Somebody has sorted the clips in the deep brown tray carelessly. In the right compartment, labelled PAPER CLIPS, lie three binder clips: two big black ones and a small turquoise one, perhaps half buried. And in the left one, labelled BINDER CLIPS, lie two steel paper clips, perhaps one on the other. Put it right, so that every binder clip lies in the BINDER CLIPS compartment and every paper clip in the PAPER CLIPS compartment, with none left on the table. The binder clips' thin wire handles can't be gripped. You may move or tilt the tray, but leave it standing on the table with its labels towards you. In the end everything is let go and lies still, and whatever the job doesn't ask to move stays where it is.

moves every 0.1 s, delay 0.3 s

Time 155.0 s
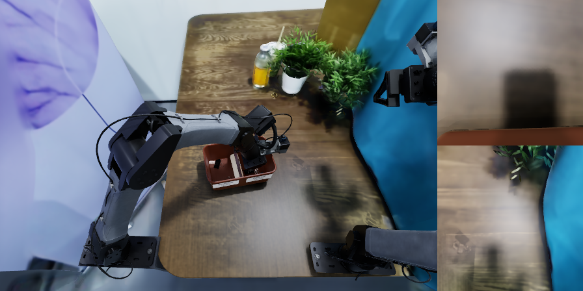C556 R595587336501587549600500498090 L529664340537593506516500401010

L500490499
L500478499
L501478501
L505479506503500498500
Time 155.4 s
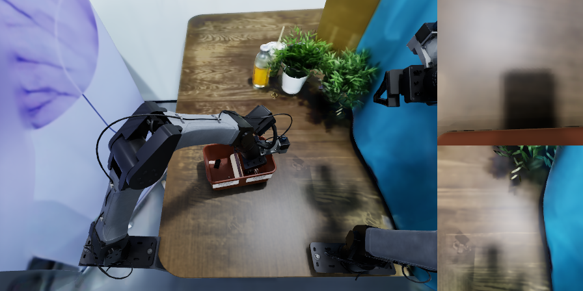C556 R595587336501587549600500498090 L529664340538593505515499401010

L507479509505499496500
L508479510506499496500
L508479510506499496500
L507479510506499496500
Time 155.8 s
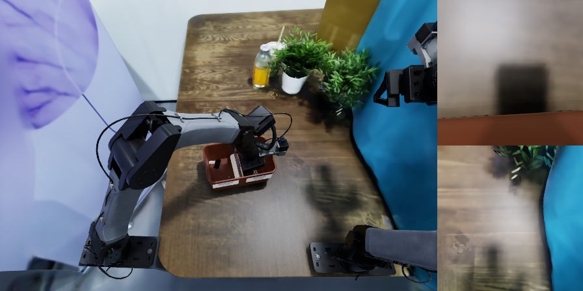C556 R595587336501587549600500498090 L527664337535594500515494401010

L509473511506499496500
L511467512507499495500
L514454514508499493500
L514443514509499492500
L510425514509499492500
L506411513509499492500
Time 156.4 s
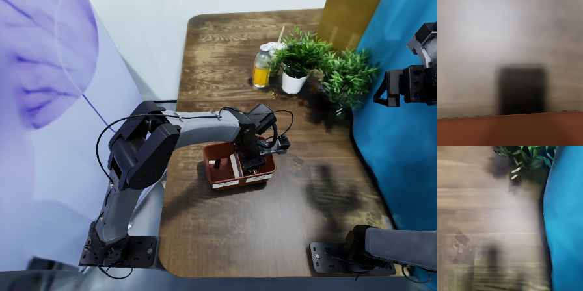C556 R595587336501587549600500498090 L528662338535594500515495401010

L506427512509499492500
L492447509508498494500
L474467502505498499500
L461474497503498503500
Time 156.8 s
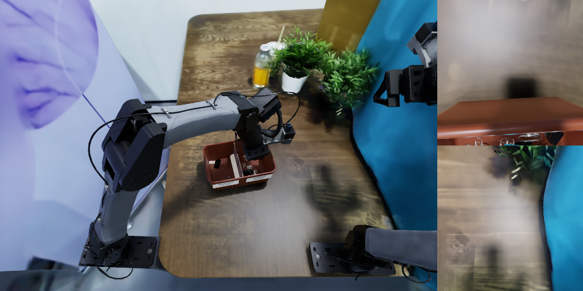C556 R595587336501587549600500498090 L529646339536593502515496401010

L464478500503498502500
L462483503504498502500
L457489502504499503500
L453492500504499503500
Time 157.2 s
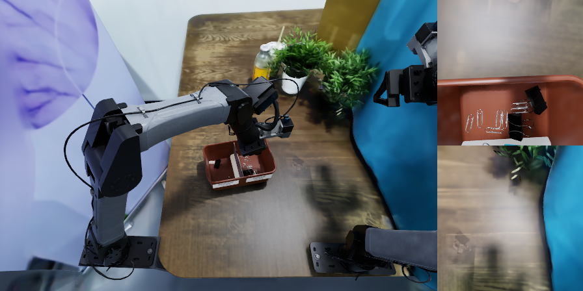C556 R595587336501587549600500498090 L523637336536593502515496401010

L458502501504500503500
L463512500504500503500
L467522500504501503500
L475515502504500502500
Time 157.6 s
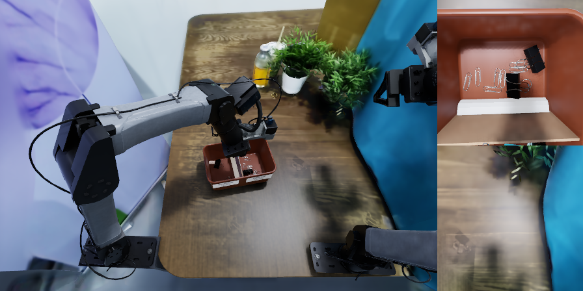C556 R595587336501587549600500498090 L511637334532595501517496402010

L484517504504500501500
L493521507505500499500
L493527505504500500500
L492526504502500502500
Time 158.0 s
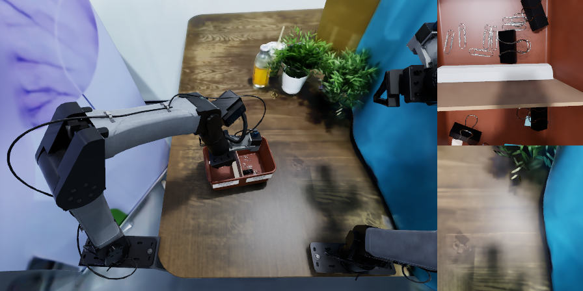C556 R595587336501587549600500498090 L502646331527596499517495402010

L493526505
L494526506502500502500
L494524505
L493520505
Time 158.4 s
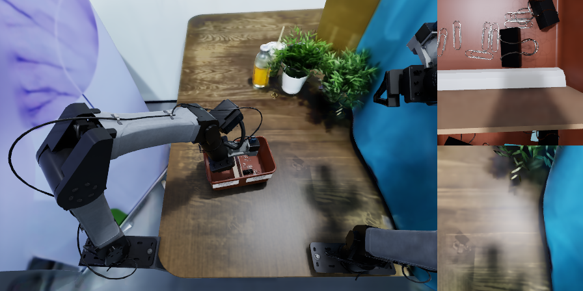C556 R595587336501587549600500498090 L502653331529596501517496401010

L494516505503500501500
L494512505503500501500
L494512506
L496512507503500501500
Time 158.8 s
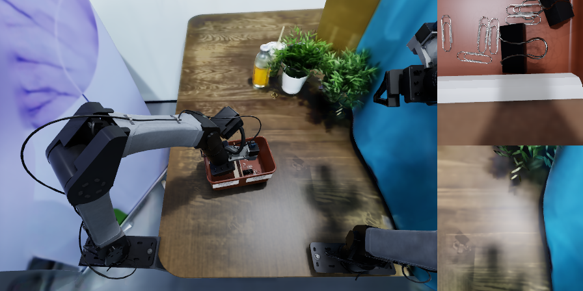C556 R595587336501587549600500498090 L503659331529596501517496401010

L496513507503500500500
L494512506
L494508505
L495504506
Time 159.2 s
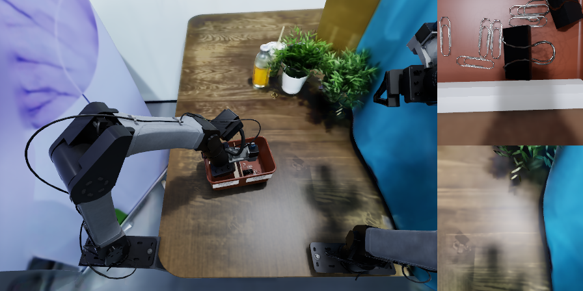C556 R595587336501587549600500498090 L503661332530595502517497401010

L495503506
L495503506503500501500
L496503507503500501514
L495503506503500501509
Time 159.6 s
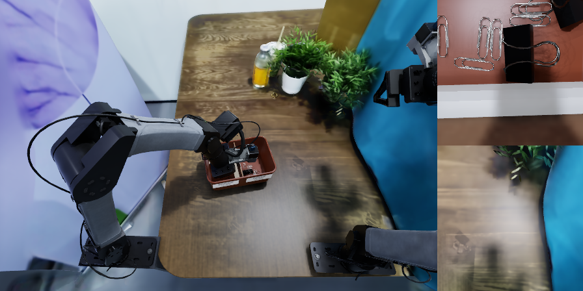C556 R595587336501587549600500498090 L503662332530595502517497401010

L495503506
L495503505
L495502504
L497501503
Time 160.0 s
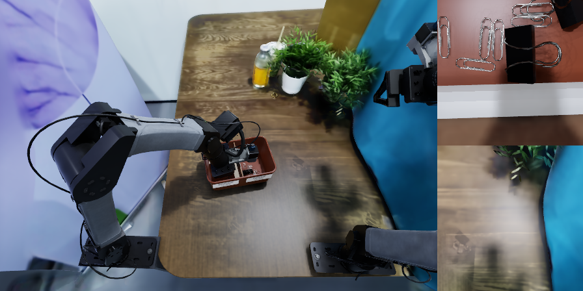C556 R595587336501587549600500498090 L503662332530595503516498401021

L499501502
hold
hold
hold
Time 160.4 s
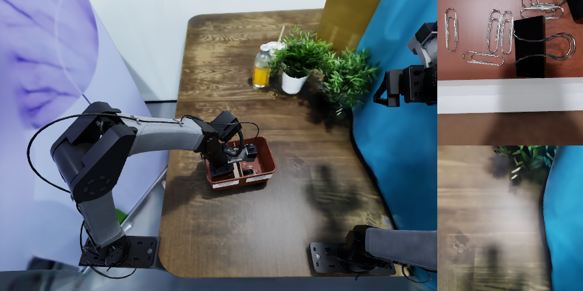C556 R595587336501587549600500498090 L502663333529596505516500401020

hold
R493506504498495500500 L503493502501500498500
R487511508496490500500 L506485505502500497500
R480516512495486500500 L509471508504500495500
R478519514495483499500 L513457511505500494500
R480517512496484499500 L515449513506500492500
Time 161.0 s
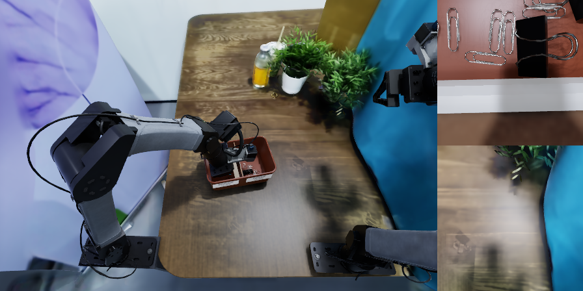C556 R594587337501587549600500499090 L502663333529596505516500401020

R480516510497484500495 L514439515507499491500
R479516510497484500495 L508436512506499493500
R477517510497483500495 L505434511505498494500
R482514507497487500500 L506445510505499494500
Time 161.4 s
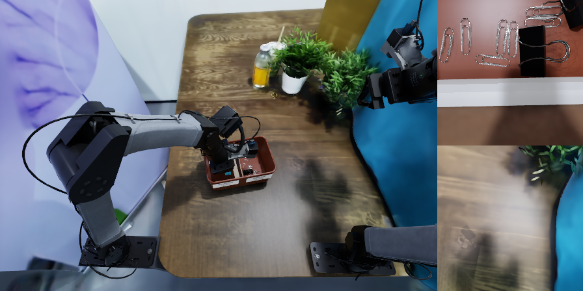C556 R588592341496589545599498514089 L503657334529595505517500401020

R482514506497487501495 L496451514504495494506
R480515507497485500500 L484455515502492496506
R476517508497483500500 L477452518502489497500
R481515505497487501500 L487456515504491495500
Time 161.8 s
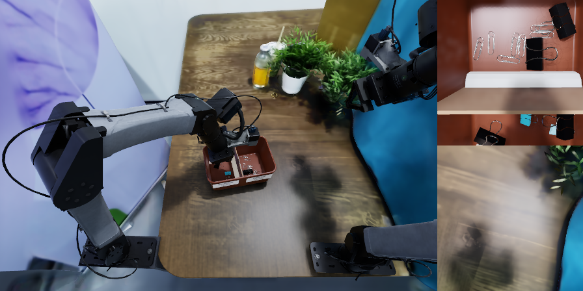C556 R583595343491590542596497527083 L502645336530595507519501402021

R481515504497487501495 L487457517505489494507
R478515505497485501495 L480460518504487495507
R474518505497483501500 L474459522503484495500
R473520505497482501500 L473456523505483495507
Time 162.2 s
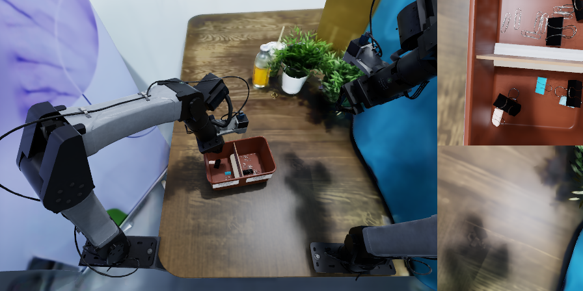C556 R578599346487591539592497539079 L494637340528596508528500404027

R472520503497481500500 L473455522506483494507
R473518503497482500500 L476457519506484494500
R472519501496482501495 L473457517506484494507
R472520501496481501495 L471458515506483495507
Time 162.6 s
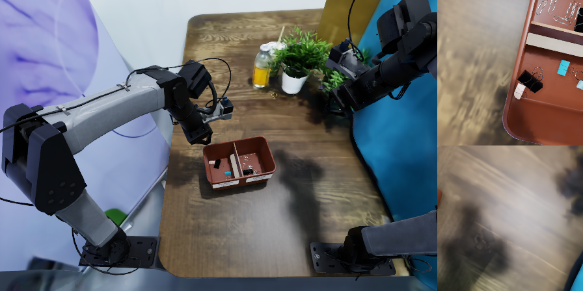C556 R572603347483592535585496552076 L484631346527596512542500409036

R473520500497482501495 L472459514506484495500
R472520499497482501494 L471458512506484495507
R471520497497481501495 L469457511506483495507
R473519497497482501500 L471459509507484495500
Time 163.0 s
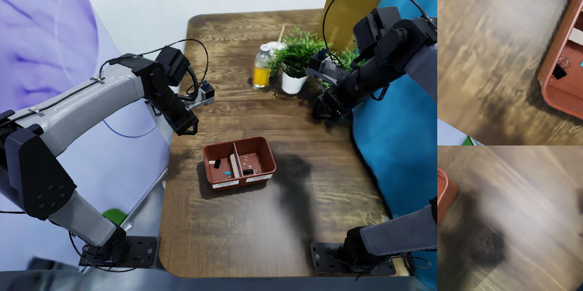C556 R564607349478593529575497566071 L473624351526595518557500418044

R472520496497482501495 L470459507507484496507
R471521495497481501495 L468459504507483496507
R473520494496482501500 L470461504507484496500
R472521492496482501500 L469460502507484496508
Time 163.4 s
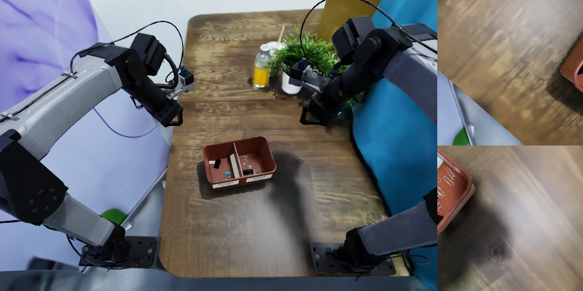C556 R556612349475594524563497578065 L462618354524594524570500429052

R471521492497481502500 L467460500507483496508
R473519491497483502500 L470462499507485497500
R473520489496482502495 L470461496507484497507
R471521488496481501495 L468461493507483497507
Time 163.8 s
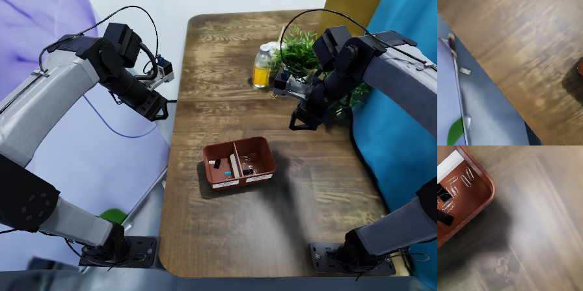C556 R549617348472594518548498587062 L451611355521593530581501441063

R474520489497482501495 L471464494507484497500
R474521487497482502494 L470463492508484497507
R473522485496481502494 L469463488508483497507
R475520485496483502500 L473465488507485497500
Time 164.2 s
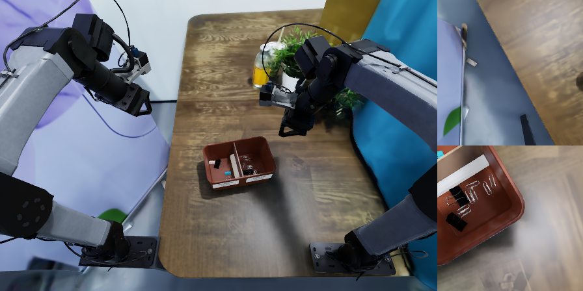C556 R541622346470595511533499595057 L440605354517592535590501456071

R475521484496482502495 L474464486508485498507
R477519484497483502500 L476467486507485498507
R477519484496484502500 L476469485507485498500
R483515487496488502500 L485473489507489499500
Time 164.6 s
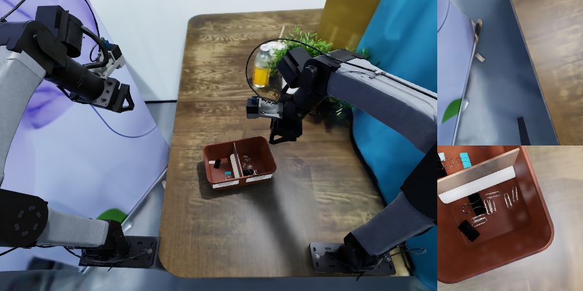C556 R534627343469595505516501599050 L429599351512591540596500471079

R485514488496489502500 L488476489506491499506
R486513488497489502500 L489477488505492499506
R485514487497489502500 L489477488505491499500
R487513487497490502500 L491476489506492499500
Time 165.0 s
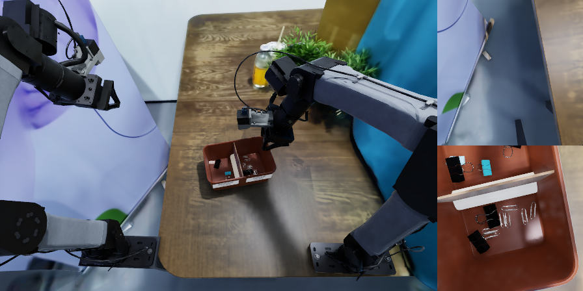C556 R528631340468595499503502600047 L422594348507590543599500484085

R489512488496491502500 L493478490506493499500
R489511489496492502500 L493479491506494500500
R491510491496494502500 L496481492505496500500
R491508491497494502495 L496481491505495500500
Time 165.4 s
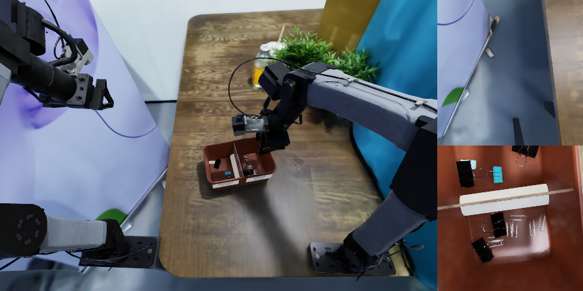C556 R525633338468595497494502600047 L419593345505590544600499491089

R490508492498493502495 L496482490504495499500
R490508492498493502500 L496482490504495499500
R492508492497494502500 L497483492505496500500
R495507493497496502500 L500483494505497500500
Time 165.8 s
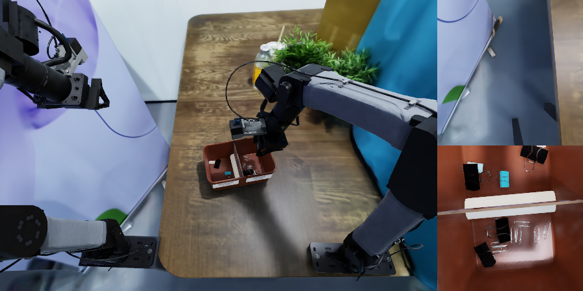C556 R523634337468595495490502599044 L417592344503590544600499495089

R495506493497497502500 L501484494505498500500
R496506493497497502500 L501484494505498500500
R496506493497497502500 L501484494505498500500
R496505495497498501500 L500486495504498500500
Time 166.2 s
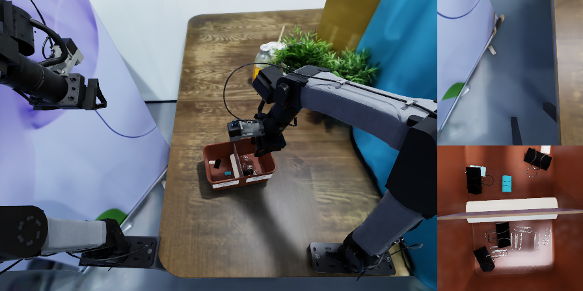C556 R522635336468595495486501599043 L416591343503590544600498497089

R497503497 L500492497
R498501498 L500498499
hold
hold
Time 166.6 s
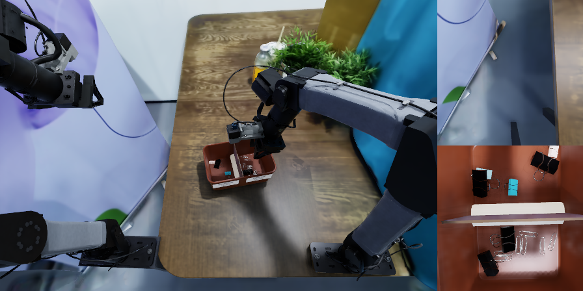C556 R521636335467594492484503599043 L416587342502588548600499499089

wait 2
R497506499499499497495
R494512497497499495495
R494525495495499490494
R496531496495501487494
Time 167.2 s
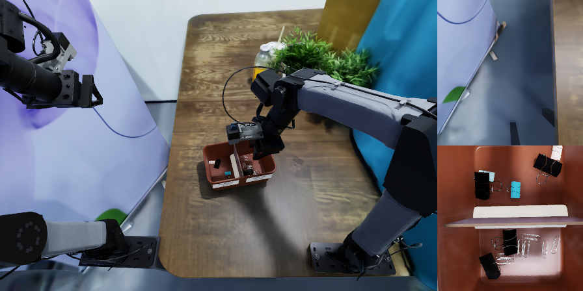C556 R521637334467594491484504599042 L416587342502588548600499499089

R499533500498502489494
R502529504500503492494
R505525504501504494494
R506521502500503494494
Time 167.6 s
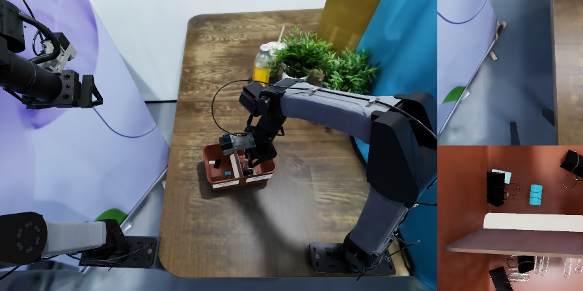C556 R518646331475595482480513597034 L416587342502588548600499499089

R506519502500503495500
R505517503501502497500
R505516503502502497500
R506515503501502497500
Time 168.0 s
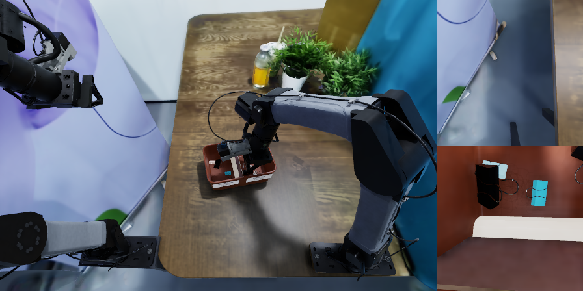C556 R518653331479596482482514597026 L416587342502588548600499499089

R505512503501503497500
R504511504501503497500
R504511505502502498500
R504509505502502498500
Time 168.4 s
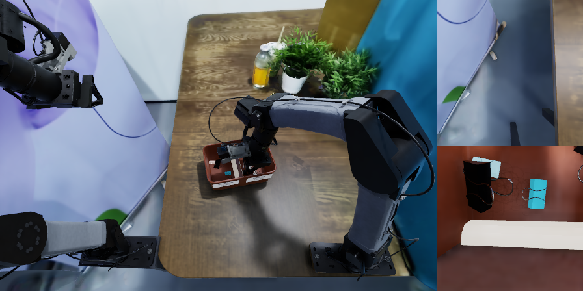C556 R518657331479596483482513598025 L416587342502588548600499499089

R505507503501502497500
R505504504501502497500
R504503504502502498500
R504502505502502498500
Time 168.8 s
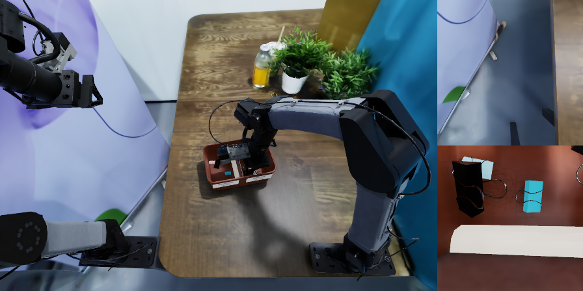C556 R517659332478596484483512598025 L416587342502588548600499499089

R504502504502502498500
R504502504501502498500
R504502504501502498500
R504502504501502498500
R504501503501502498500
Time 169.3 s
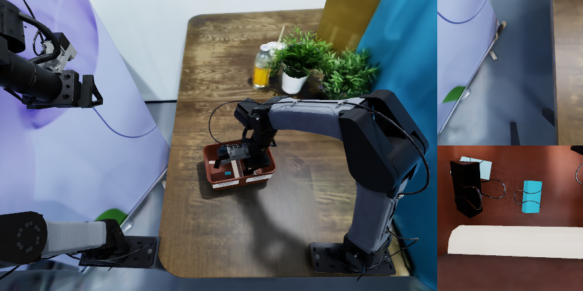C556 R517659332478596484483512598025 L416587342502588547600499499089

R503501502
R502501502
hold
hold
hold
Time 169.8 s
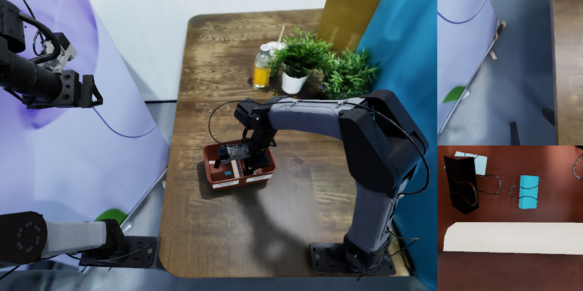C556 R518659333480597485484511598025 L416587342502588547600499499089

R500504500
R500507500
R501509498
R501509498
R501506498
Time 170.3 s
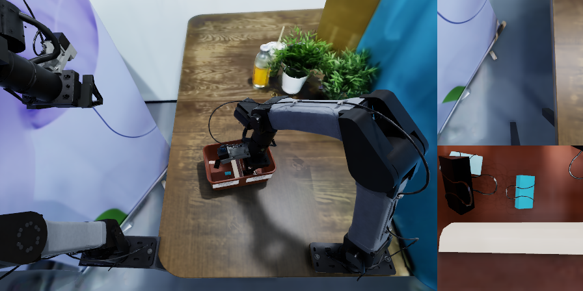C556 R518660333480597486484511598025 L416587342502588547600499499089

R500504499
R501502496497499499500
R501501494495499499500
R501500493494498500500
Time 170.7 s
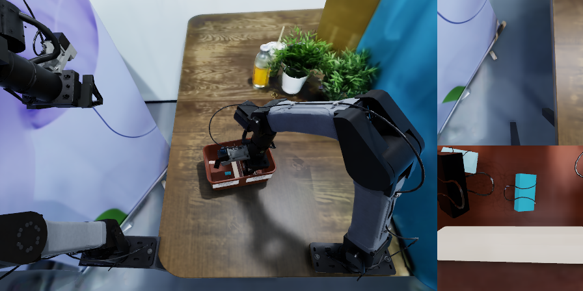C556 R518662333480597486484511598025 L416587342502588547600499499089

R499498494493498500500
R498498494492497501500
R497498494492497502500
R497498496494498502500
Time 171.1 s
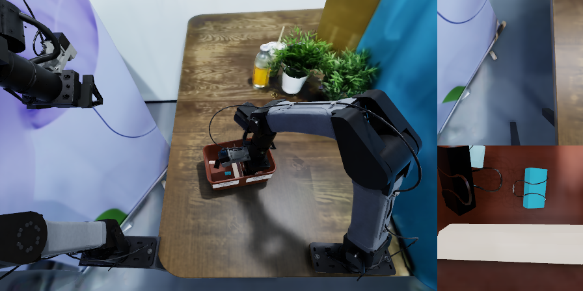C556 R519663332482597483485515598025 L416587342502588547600499499089

R497498497496498502500
R497499500500499503500
R496499502502500503500
R498499500
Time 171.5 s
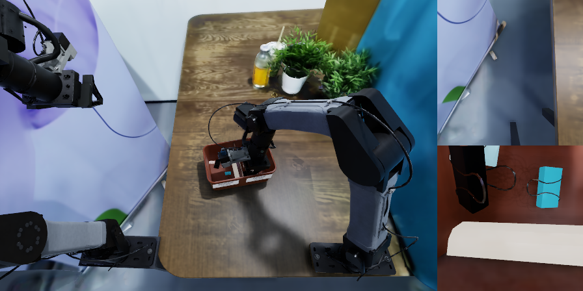C556 R519663330483596477484520597025 L416587342502588547600499499089

R498499499
R498500499
R498501499
R498502499
